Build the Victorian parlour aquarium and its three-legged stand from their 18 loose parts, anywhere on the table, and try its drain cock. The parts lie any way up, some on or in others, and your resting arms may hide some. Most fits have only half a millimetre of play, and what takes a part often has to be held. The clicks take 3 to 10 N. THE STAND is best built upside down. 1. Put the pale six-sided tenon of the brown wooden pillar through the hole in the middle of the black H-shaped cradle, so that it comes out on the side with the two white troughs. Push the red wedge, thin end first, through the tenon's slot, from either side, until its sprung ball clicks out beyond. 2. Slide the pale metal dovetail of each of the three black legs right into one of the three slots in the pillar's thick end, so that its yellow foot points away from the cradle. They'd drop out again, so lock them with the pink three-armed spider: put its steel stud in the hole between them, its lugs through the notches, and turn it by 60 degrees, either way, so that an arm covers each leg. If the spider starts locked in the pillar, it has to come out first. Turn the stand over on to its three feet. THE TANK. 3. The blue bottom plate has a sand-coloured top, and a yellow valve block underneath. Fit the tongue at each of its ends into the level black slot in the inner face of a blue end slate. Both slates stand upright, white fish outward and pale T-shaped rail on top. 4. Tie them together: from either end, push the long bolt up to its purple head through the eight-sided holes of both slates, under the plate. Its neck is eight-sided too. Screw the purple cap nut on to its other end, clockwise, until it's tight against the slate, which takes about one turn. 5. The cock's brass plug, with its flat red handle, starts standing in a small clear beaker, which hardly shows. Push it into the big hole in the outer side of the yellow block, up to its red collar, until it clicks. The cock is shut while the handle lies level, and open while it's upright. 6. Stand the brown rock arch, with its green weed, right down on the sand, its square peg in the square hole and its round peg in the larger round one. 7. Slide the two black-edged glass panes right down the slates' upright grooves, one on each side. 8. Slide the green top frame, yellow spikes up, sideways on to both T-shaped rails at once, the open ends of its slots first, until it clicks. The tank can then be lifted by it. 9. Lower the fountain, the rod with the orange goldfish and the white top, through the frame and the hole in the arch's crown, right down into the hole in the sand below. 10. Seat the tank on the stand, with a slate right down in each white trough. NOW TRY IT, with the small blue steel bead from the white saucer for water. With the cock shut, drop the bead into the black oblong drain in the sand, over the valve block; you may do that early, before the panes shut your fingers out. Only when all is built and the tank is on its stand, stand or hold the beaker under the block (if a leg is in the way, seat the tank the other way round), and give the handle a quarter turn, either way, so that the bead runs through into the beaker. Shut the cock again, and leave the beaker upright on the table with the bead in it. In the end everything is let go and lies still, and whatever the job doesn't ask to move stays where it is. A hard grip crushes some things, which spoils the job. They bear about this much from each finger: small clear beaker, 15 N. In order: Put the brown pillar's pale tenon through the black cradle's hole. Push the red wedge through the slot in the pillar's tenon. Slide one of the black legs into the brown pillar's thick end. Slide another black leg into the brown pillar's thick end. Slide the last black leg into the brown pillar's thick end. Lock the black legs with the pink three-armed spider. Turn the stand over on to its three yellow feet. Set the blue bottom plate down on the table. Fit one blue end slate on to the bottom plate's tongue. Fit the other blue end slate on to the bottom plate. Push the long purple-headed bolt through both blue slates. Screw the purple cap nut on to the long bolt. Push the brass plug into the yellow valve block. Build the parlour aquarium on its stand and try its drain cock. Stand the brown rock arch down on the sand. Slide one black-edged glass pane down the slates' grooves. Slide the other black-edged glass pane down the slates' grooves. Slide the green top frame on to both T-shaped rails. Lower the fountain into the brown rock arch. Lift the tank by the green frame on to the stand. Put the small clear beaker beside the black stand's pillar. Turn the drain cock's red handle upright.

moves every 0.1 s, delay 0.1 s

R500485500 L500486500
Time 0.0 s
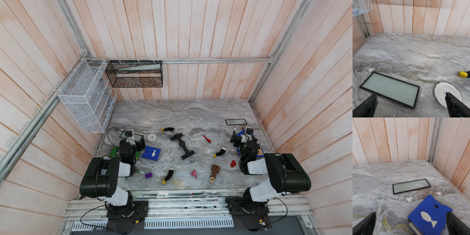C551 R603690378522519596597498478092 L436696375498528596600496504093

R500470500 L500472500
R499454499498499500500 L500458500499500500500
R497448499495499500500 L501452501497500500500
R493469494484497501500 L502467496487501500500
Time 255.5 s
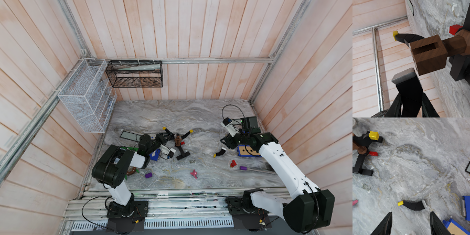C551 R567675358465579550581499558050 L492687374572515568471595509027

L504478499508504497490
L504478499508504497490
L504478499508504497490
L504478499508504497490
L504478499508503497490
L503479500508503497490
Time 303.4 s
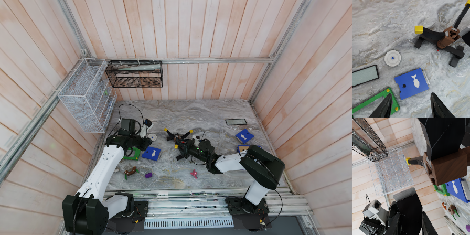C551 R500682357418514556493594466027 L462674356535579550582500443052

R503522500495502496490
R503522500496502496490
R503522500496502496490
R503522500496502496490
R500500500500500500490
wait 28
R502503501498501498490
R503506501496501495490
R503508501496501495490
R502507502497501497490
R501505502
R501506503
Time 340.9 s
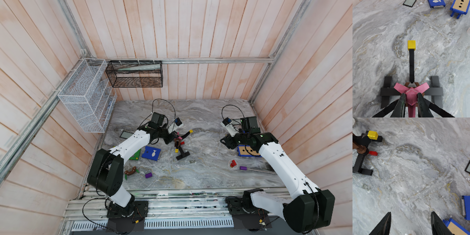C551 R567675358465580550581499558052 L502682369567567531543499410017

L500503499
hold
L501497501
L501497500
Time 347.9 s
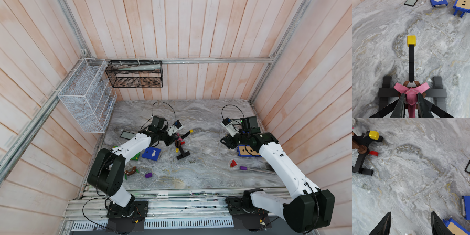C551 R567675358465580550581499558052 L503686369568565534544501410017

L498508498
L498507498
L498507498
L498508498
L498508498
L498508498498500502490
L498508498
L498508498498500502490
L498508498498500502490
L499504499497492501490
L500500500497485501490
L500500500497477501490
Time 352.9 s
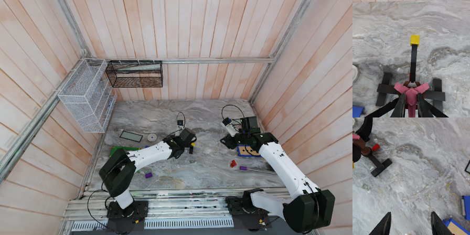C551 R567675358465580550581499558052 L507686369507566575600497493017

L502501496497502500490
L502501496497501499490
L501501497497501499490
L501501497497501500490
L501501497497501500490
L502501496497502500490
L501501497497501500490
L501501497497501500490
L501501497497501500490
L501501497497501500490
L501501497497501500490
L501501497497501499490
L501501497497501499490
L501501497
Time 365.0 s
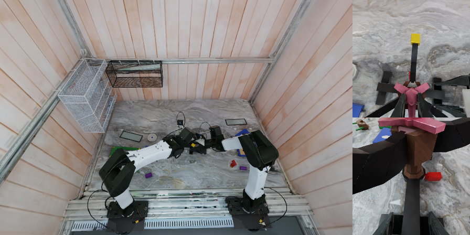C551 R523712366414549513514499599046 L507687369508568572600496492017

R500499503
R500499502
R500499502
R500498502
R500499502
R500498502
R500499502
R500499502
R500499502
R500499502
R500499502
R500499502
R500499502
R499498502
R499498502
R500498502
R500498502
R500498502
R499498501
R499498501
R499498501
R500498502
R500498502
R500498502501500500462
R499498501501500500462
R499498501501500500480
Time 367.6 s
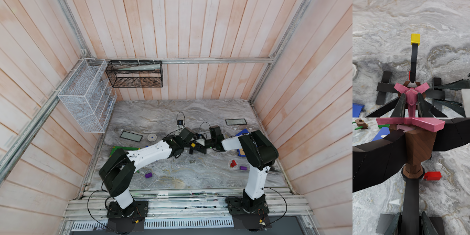C551 R523712366414550513515499599024 L507687369508568572600496492017

R500498501501500500488
R500498502501500500488
R500498502501500500488
R500498501
R500498501
R500498501
R500498501
R500498501
R499498501
R499498501
R500498501
R500498502
R500498501
R499498501
R499498501
R500498501
R500498501 L500500500500509500490
R500498501 L500501500501517501490
R500498501 L500500500501524501490
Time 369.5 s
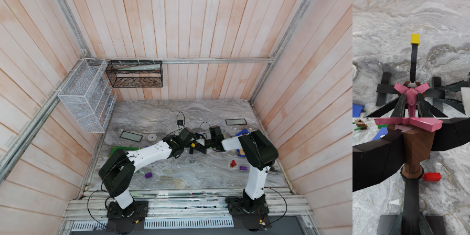C551 R523712366414550513515500599020 L507687368512568573599496487017

R500498501 L502500500500528501490
R500498501 L504501500500530502490
R499498501 L504501500500531502490
R499498501 L505501499501532502490
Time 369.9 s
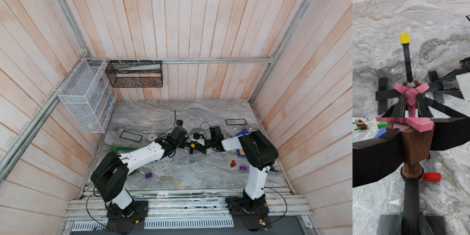C551 R523712366414550513515500599020 L506687369530568567593495463017

R499498501 L505501498501533502490
R500498501 L505501498501533502490
R500498501 L505501498501534501490
R500498501 L505501497501534501490
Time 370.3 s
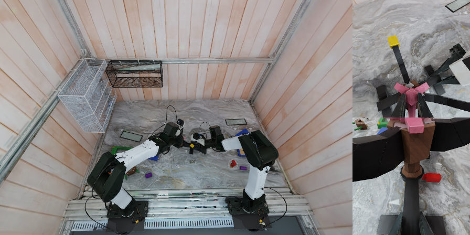C551 R523712366414550513515500599020 L506687369546569556579496439016

R500498501 L505501497501534501490
R500498501 L505501497501533501490
R500498501 L505501496500533501490
L505501496500533501490
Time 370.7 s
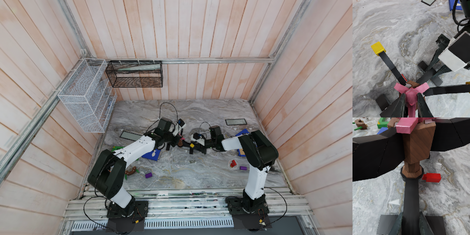C551 R523712366414550513515500599020 L506687369561569540558496419016

L504501496500533500490
L504501495500525500490
L503501495500517499490
L503501495500510499490
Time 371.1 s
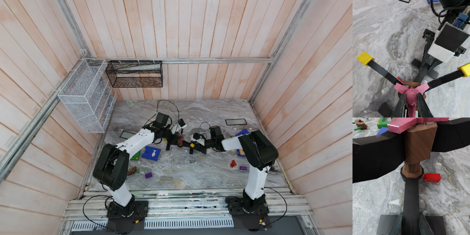C551 R523712366414550513515500599020 L507687369568569526538497407016

L502501497499506499490
L502500498497504499490
L502500498497503498490
L501500498497503498490
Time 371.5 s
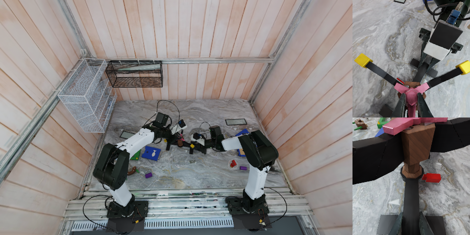C551 R523712366414550513515500599020 L507687369568569525535499406016

L502501498497503498490
L502501498497503498490
L502501498497503498490
L502500498497503498490
L502501498497503498490
L502500498497502498490
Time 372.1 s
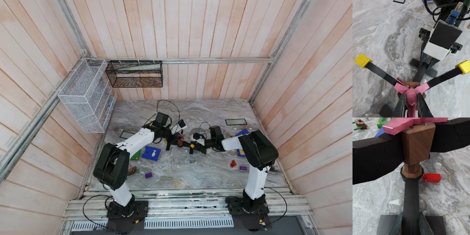C551 R523712366414550513515500599020 L507687369568569524535498406016

L502500498497502499490
L502500498497502499490
R500499500500500500522 L500500500499501499523
R500499500500500500522 L497499502500500500523
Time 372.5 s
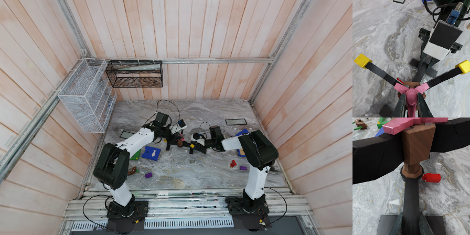C551 R523712366414550513515499599024 L507687369569569523534498406021

R500499500500500500517 L497499503500500500517
L498499503
R500502498 L498498504
R500502497 L499498505
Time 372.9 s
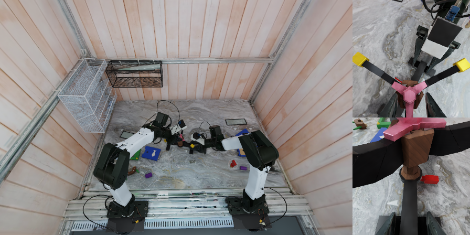C551 R523712367414550514515498599041 L507687368568569522534497406038

R501502498 L499498505
R501501498 L499497505
R501501498 L499497505
R500502497 L499497505
R500502497 L499497505
R500502497 L499497505
R501502498 L499497505
R501502498 L499497505
R501502498 L500497504
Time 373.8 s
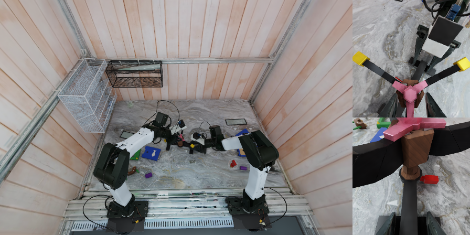C551 R523712367414550514515497599041 L506687368568570523534497406038

R500502497 L501497503
R500502497 L502497502
R500502497 L501498502
R501502498 L501498501
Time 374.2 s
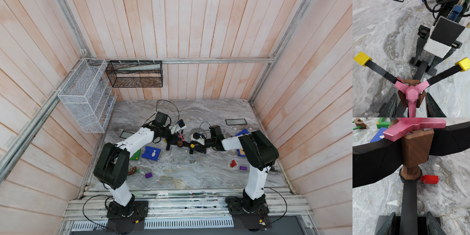C551 R523712367414550514515497599041 L506687369568569523534498406038

R501502498 L501498501
R500502497 L501498501
R500502497 L501498501
R500502497 L501498501
R501502498 L501498501
R501502498 L501498501
R500502498 L501498501
R500502497
R500502497
R501502497
R506498497 L497496499
R511494496 L493492498
R516489495 L484484495
R521488494 L476476491
R524488490496499500500 L477475488499501506512
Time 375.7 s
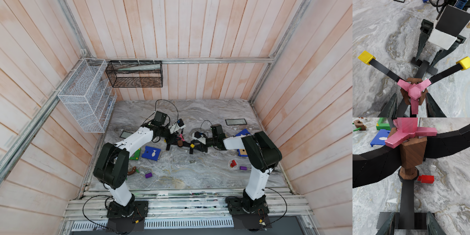C551 R527707368415550517517495598041 L503685370568569523535497406038

R526488486495498501500 L482477487497502511512
R530485484493501499500 L491490488495503518523
R533482482492504497500 L492505487492503524517
R533481481489510494500 L496524487490503525517
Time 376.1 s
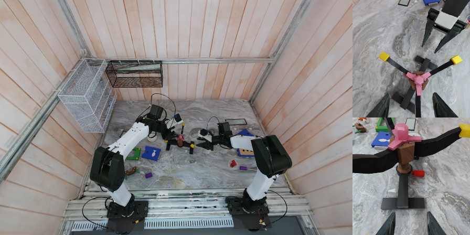C551 R535701368416551519520495598041 L501675370564573524534502406062

R532483480487514491500 L497537488488503525509
R532489481485518489500 L495539489490501520505
R534494482483522488500 L495532492493500514500
R536497484482524488500 L493520493496499509500
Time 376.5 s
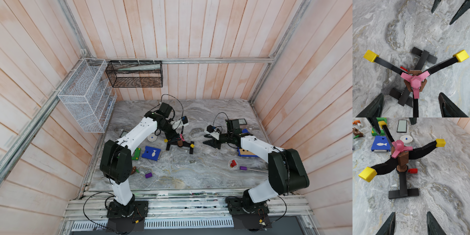C551 R544688365424557530533495594041 L503683369551585515529500404074

R536497486482526488500 L493513494498499507500
R537496488483527488500 L493511494498499506500
R536492490485527489500 L494510493498499505500
R528495495488521492500 L494510493497499505500
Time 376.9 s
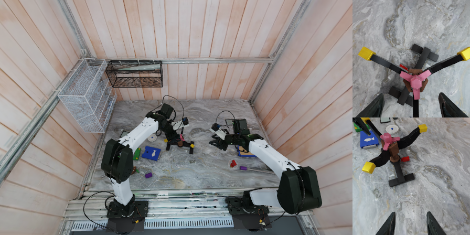C551 R552684361436567538551499586041 L503684370549586516530501405074

R526495496490520493500 L494510493497500505500
R524498496490519494500 L494510493497500505500
R524496496491518494500 L494510493497500505500
R519496498494514496500 L495510493497500505500
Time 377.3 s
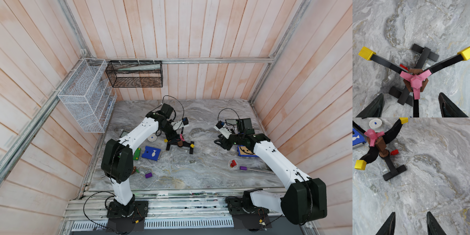C551 R558680360449574544565500576041 L503684370549586516530501405074

R517496499495513497500 L494510493497499505500
R515499499495512497500 L495509493497500504500
R514497499496511497500 L496509493497500504500
R513495500497510497500 L496509493497500503500
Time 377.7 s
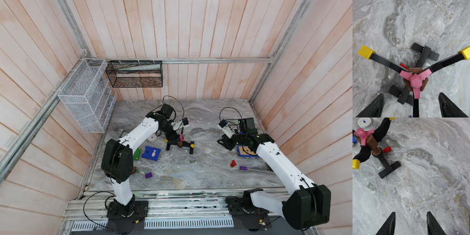C551 R563677359457577547574500568041 L503684369548586516530501405074

R512495500497509498500 L496509494497500503500
R512496501497509498500 L496509494497500503500
R511497501497509498500 L496509494497500503500
R510498501498508498500 L496509494497500503500
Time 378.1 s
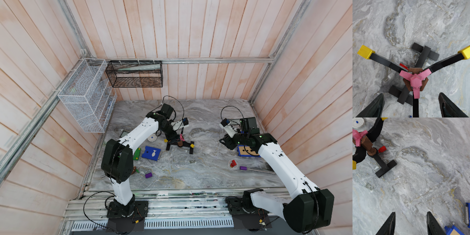C551 R565675358461578549578499563041 L503684369548586516530501405074

R508499501498506499500 L496509494497500503500
R506500502498504499500 L496509494498500503500
R504501503499503500500 L496508494498500503500
R504501504499503500500 L497506496
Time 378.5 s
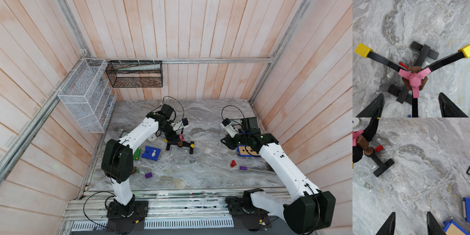C551 R566674358463579550579498561041 L502685369547587515530500405074

R503502504499503500500 L499502497
R503502503499503500500 L499502498
R503502503499503500500 L499502498
R503502503 L499502498
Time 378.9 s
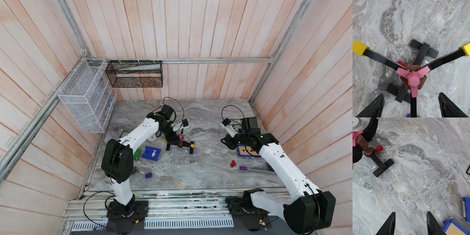C551 R566674358464579550580499560041 L502686368546587515530500405074

R503502503 L499502498
R503502503 L499502498
R503502503 L499502498
R503502503 L499502498
R502502503
R501501503
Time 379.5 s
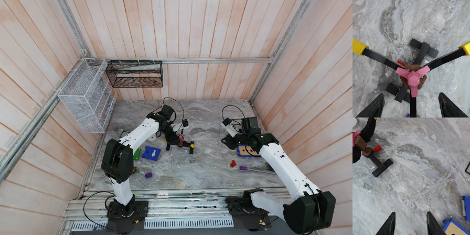C551 R567675358465579550581499559041 L502686368546588514530500405074

R500501502
R500501502
R499501502
R499501502
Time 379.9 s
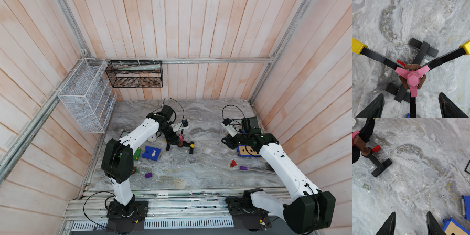C551 R567675358465579550581499558041 L501686368546588514530500405074

R499501502
R499501502
R499501502
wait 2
R499498501
R499498501
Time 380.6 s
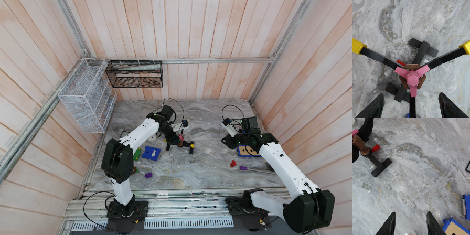C551 R567675358465580550581499558041 L502686368545588514530500405074

L505505501
L509510502501501499500
L509510503
L510512506
L509511508
L509511508
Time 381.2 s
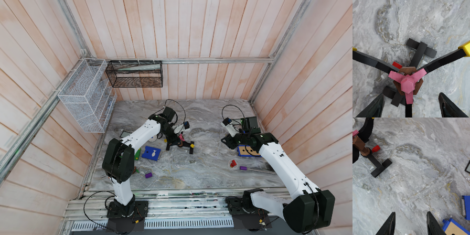C551 R567675358465579550581499558041 L503689367546588513528500404074

L507508507
L506508508
L506508508
L507510507
